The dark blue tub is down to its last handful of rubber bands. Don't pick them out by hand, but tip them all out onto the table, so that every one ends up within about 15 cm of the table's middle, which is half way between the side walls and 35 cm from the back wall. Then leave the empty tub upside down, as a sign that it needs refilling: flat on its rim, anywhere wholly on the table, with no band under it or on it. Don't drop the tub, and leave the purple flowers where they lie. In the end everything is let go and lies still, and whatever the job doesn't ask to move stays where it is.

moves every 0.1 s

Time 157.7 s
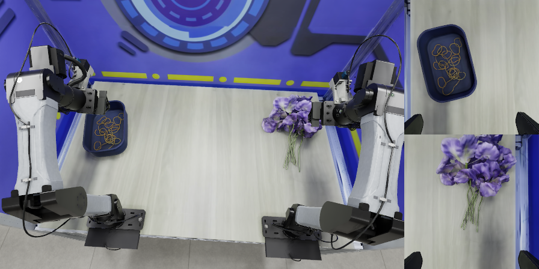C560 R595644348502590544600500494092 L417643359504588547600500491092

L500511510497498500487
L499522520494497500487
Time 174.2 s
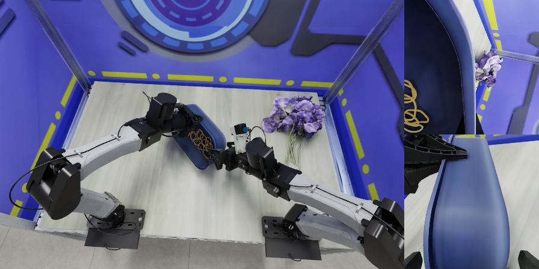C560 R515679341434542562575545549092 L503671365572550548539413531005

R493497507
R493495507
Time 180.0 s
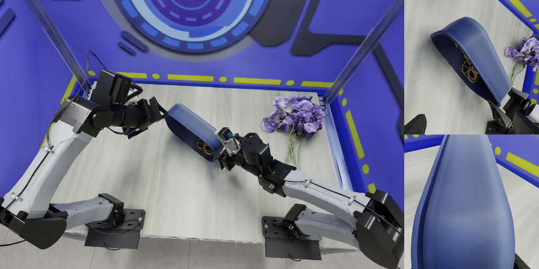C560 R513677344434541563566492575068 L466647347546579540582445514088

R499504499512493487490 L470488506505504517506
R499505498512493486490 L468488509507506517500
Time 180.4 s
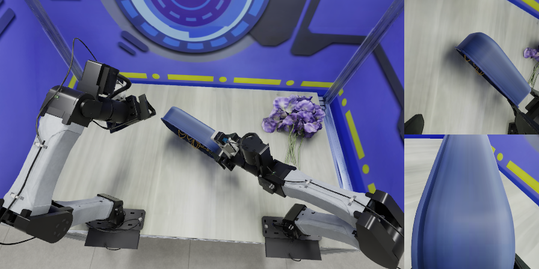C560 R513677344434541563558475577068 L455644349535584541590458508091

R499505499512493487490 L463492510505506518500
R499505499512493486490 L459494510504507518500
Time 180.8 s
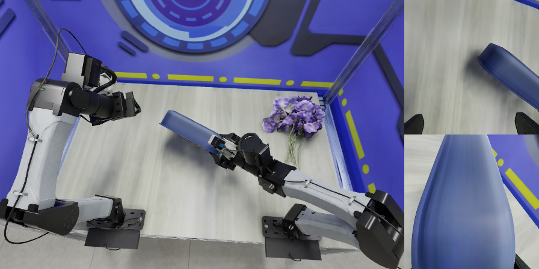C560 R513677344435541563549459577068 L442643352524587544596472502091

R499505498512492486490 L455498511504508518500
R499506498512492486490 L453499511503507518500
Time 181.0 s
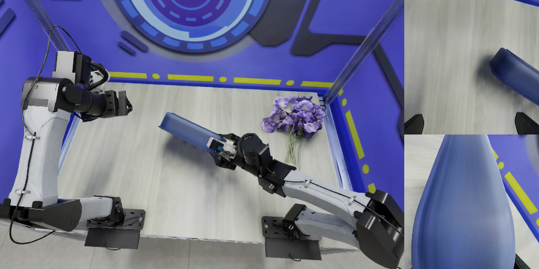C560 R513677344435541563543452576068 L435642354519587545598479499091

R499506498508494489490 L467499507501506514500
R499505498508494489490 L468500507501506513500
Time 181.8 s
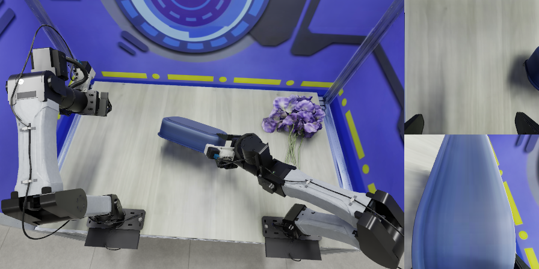C560 R512676345435542564525433570068 L419644358507589546600497491091

R500493498515491484490 L494497504
R500492497516491484490 L495497503
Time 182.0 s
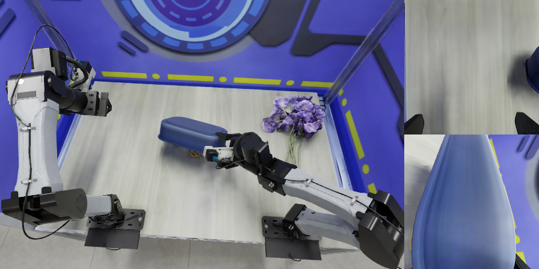C560 R512675345436542564517427566068 L419644358507589546599498490091

R500493497514492486490 L495497503
R500494497513492486490 L495497503
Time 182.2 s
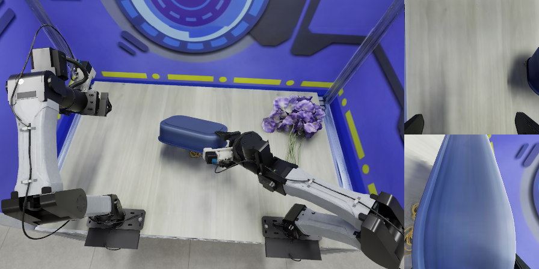C560 R512673345436542564509421561068 L419644358507589546599498490091

R501494497514491486490 L495497503
R501495496512492488490 L495497503
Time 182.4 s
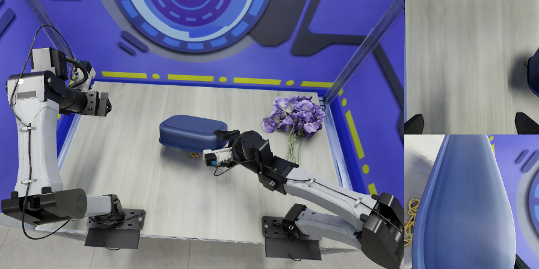C560 R512672345436542564501417556068 L419644358506588546599498490091

R501496496514491486490 L496497503
R501498496515490484490 L497498502
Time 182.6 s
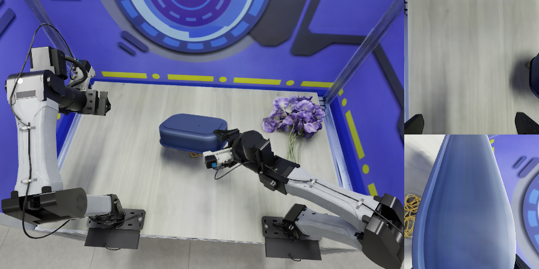C560 R512670345436542564494414550068 L418644359506588547600499490091

R500500497512493487490 L498499501
R500501497507495492490
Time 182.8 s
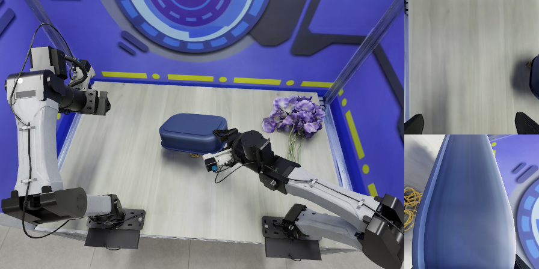C560 R512670345436542565486411544068 L418643359505588547600499490091

R501502497503497495490
R501502496501499497490
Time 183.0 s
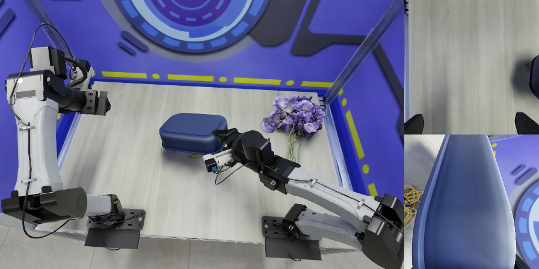C560 R512670345436542565484411542068 L418643359505588547600499490091

R501502496
R501503496
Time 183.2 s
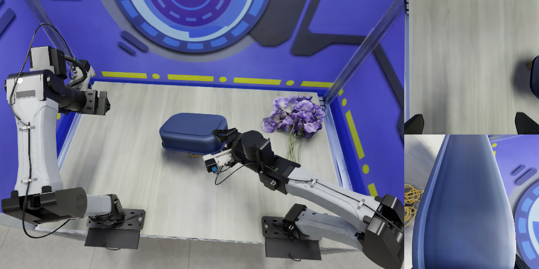C560 R512670345436542565484411542068 L418643359505588547600499491091

R500503497
R500503496
R500503496
R500503496
R500503497
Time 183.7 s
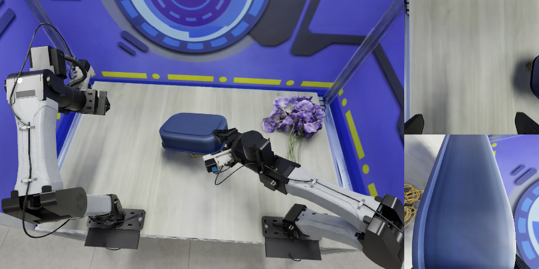C560 R512670345436542565484411542068 L418643359505588547600499491091

R500503496
R501502497
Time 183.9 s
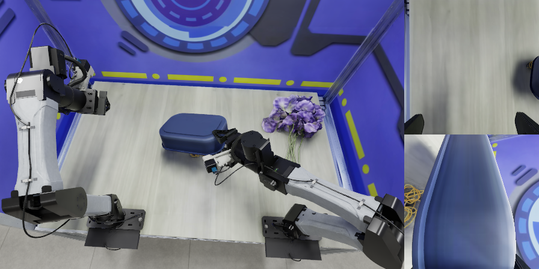C560 R512670345436542565483411542068 L418643359505588547600499491091

R501502498
R501502498
R501502498
R501502498
R501502498
R501502498
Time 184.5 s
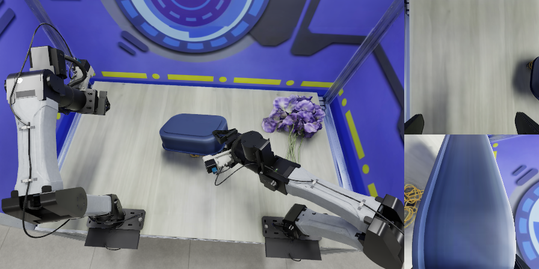C560 R512670345437542565483411542068 L418643359505588547600499491091

R500502498
R500502499
R500502499
R500502499
R500502499
R500502499
R485504498501497501490
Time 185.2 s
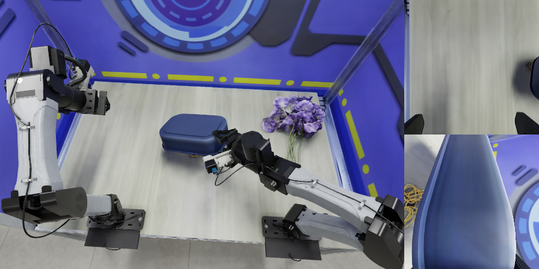C560 R512670344436542565483411541068 L418643359505588547600499491091

R470507497503495502490
R460511497503494502490
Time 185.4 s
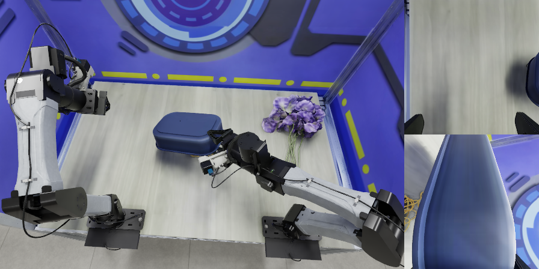C560 R506669344432538563485409538068 L418643359505588547600499491091

R459518497502494499490
R459517498503495500490
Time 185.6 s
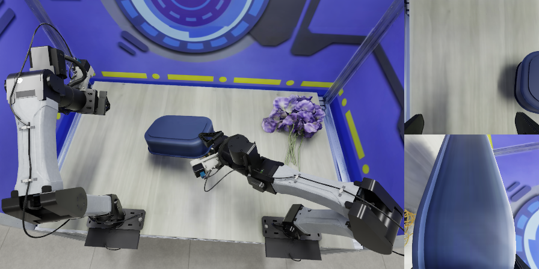C560 R499671343429536561483408536068 L418643359505588547600499491091

R458514499505495501490
R459515499505494501490
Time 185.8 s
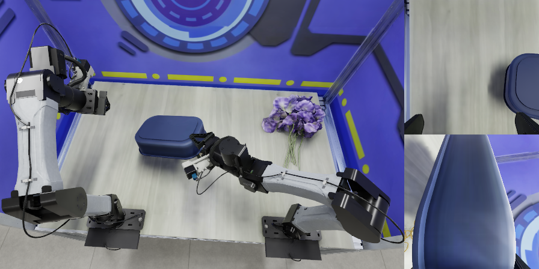C560 R491672343426532559485406532068 L418643359505588547600499491091

R460518499505494500490
R460519498505494500490
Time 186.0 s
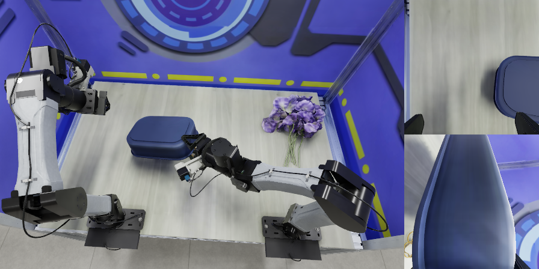C560 R484674343424529558485405528068 L418643359505588547600499491091

R459521497505493500490
R459522497506493500490
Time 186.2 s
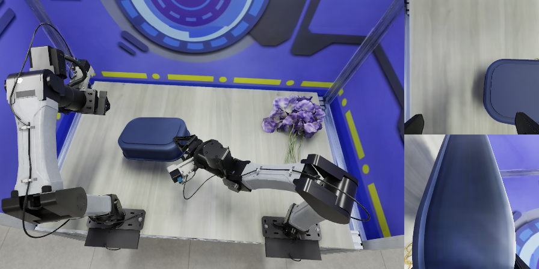C560 R477676342421526556486404524068 L418643359505588547600499491091

R459523497506492500490
R459525496506491500490
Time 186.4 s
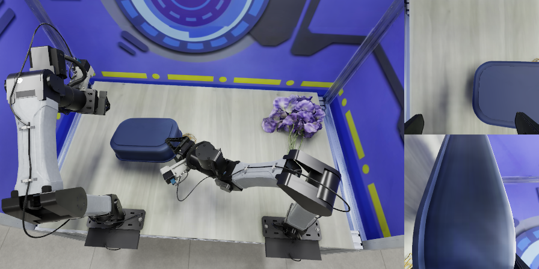C560 R470678343419522554486403519068 L418643359505588547600499491091

R460527495506490501490
R460528494506489501490
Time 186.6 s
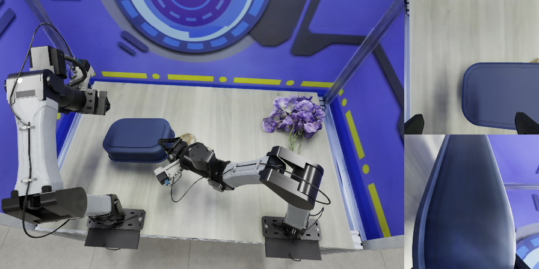C560 R464680343416518552488402515068 L418643359505588547600499491091

R461531492506489500490
R465531491505489499490
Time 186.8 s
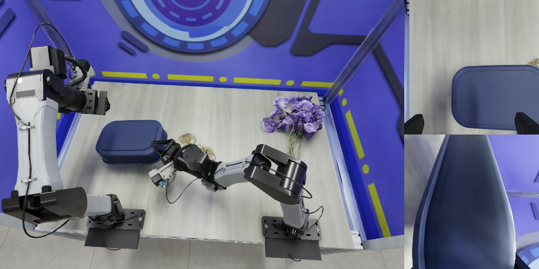C560 R457684343414515549489401511068 L418643359505588547600499491091

R470529491504491499490
R476526492503492499490
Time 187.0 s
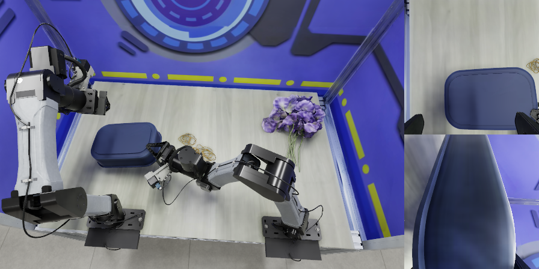C560 R452687343412514546489401508068 L418643359505588547600499491091

R484520494502494499490
R488520495501496499490
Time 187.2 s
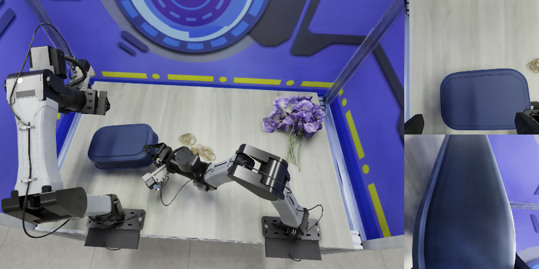C560 R450688342411513544489401506068 L418643359505588547600499491091

R489519495500497499490
R489521495499497498490
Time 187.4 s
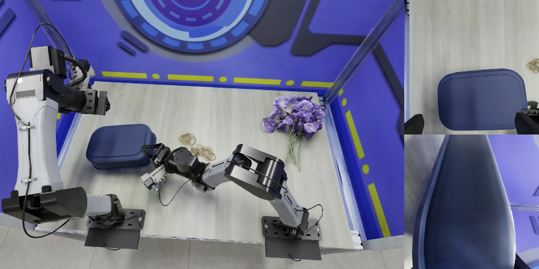C560 R448689342411512544489401506068 L418643359505588547600499491091

R491521495499498498490
R493520496
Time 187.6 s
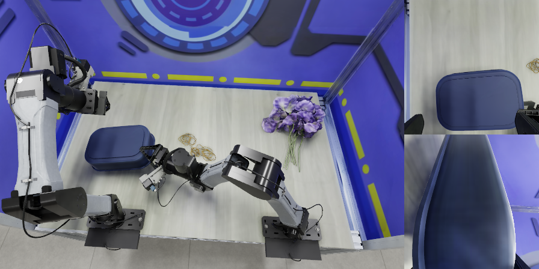C560 R447690342411512543489401506068 L418643359505588547600499491091

R493520497
R493520497
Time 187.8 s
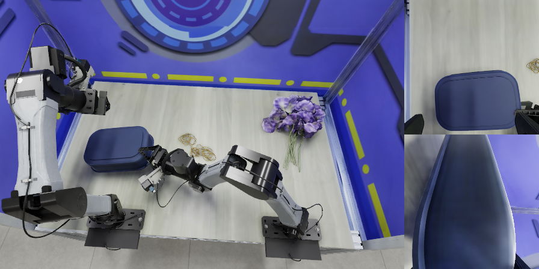C560 R445691341410513542489401506068 L418643359505588547600499491091

R494519498
R496517498
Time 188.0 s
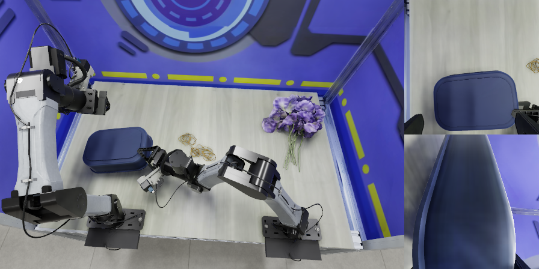C560 R444692341410513542489401506068 L418643359505588547600499491091

R499515499
R500514499
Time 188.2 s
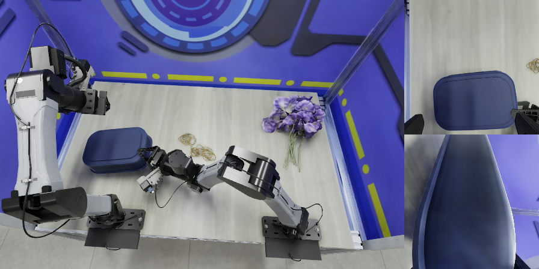C560 R444693341410513542489401506068 L418643359505588547600499491091

R500514499
R500514499
R500514499
R501514499
R501514499
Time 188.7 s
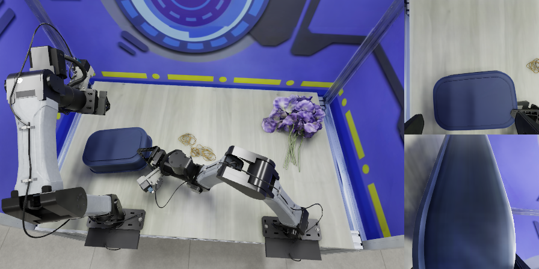C560 R444693341410512542489401506068 L418643359505588547600499491091

R501513499
R501510499
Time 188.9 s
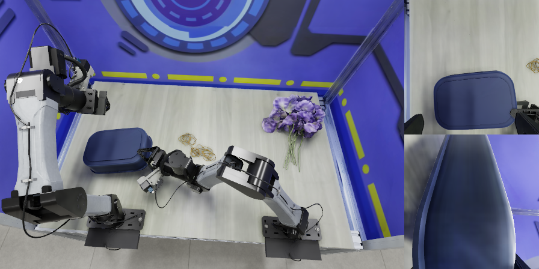C560 R444693341410513542489401506068 L418643359505588547600499491091

R501510498
R501510498
R501510499
R501510499
R501510499
R501510499
R501510499
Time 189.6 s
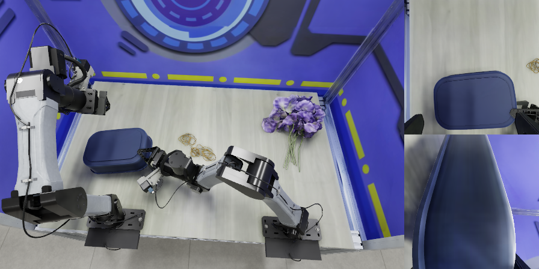C560 R444694341410513542488401506068 L418643359505588547600499491091

R501509499
R501506499
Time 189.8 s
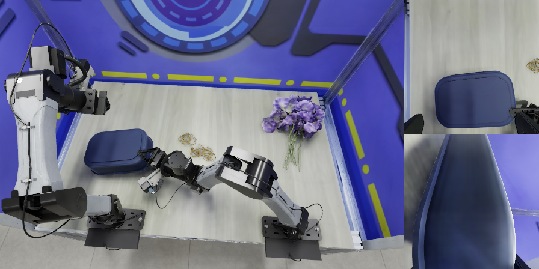C560 R444695341410514542488401506068 L418643359505588547600499491091

R501503499
R501502499
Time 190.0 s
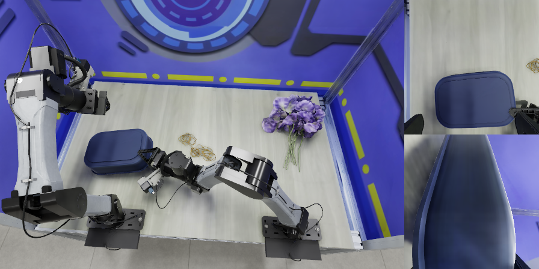C560 R444695341410514542488401506068 L418643359505588547600499491091

R501503499
R501503499
R501503499
R501503499
R501509499
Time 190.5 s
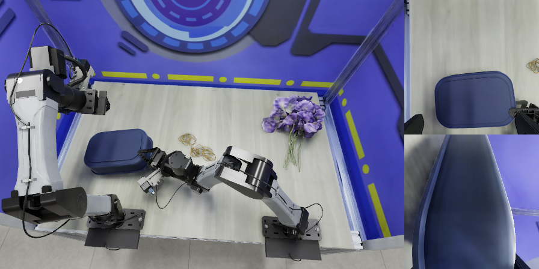C560 R444695341410513542488401506068 L418643359505588547600499491091

R501515499
R500514500499500498525
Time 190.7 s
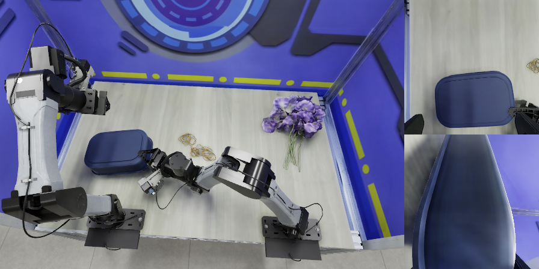C560 R444697341410513542488401506071 L418643359505588547600499491091

R500510500499500496525
R497500501496500490517
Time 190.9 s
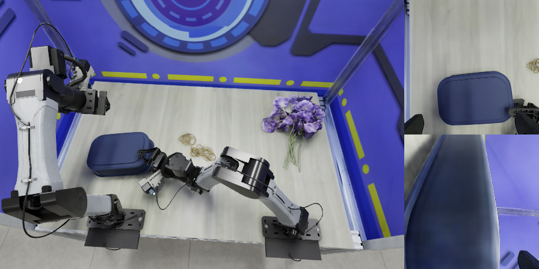C560 R444701341411517542485402508091 L418643359505588547600499491091

R494497502493500483500
R491484504493500483500
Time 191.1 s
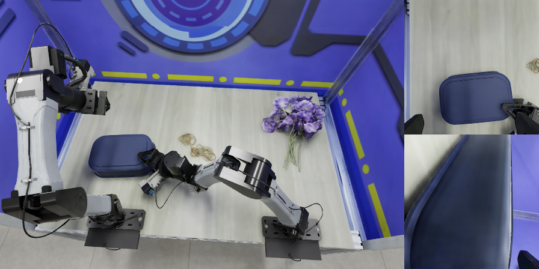C560 R444705341414533540470406514091 L418643359505588547600499491091

R490476504494500485500
R492478504494500485500
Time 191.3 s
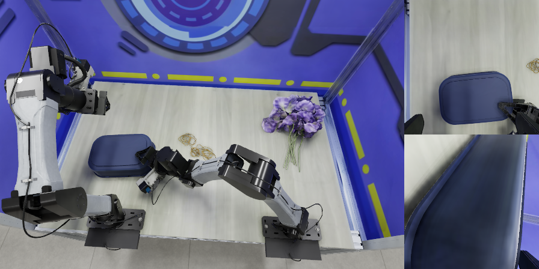C560 R443706341419546538459411519091 L418643359505588547600499491091

R494481503494500485500
R502482500496500491500
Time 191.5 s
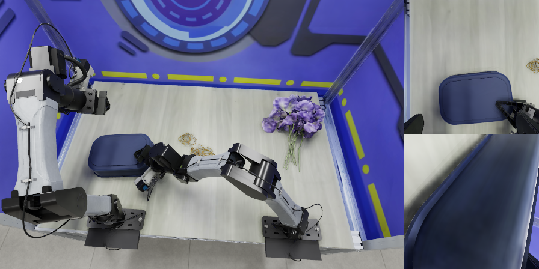C560 R442706342425555535450417523091 L418643359505588547600499491091

R508483497498500496500
R517487494
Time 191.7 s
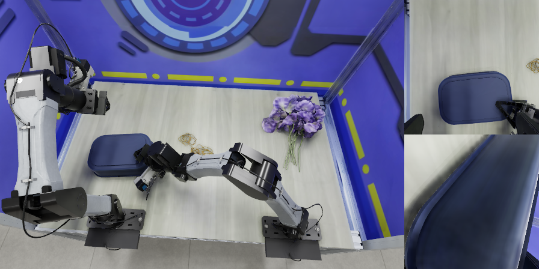C560 R443706341426558535448418524092 L418643359505588547600499491091

R524487491
R532489487
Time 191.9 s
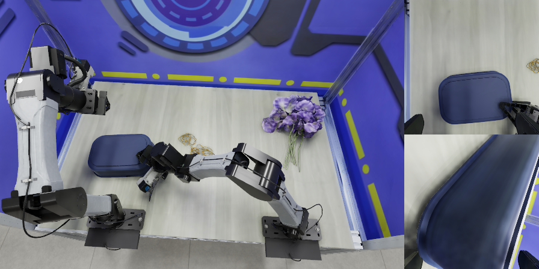C560 R446706340426558534447419525092 L418643359505588547600499491091

R535488486
R536484486
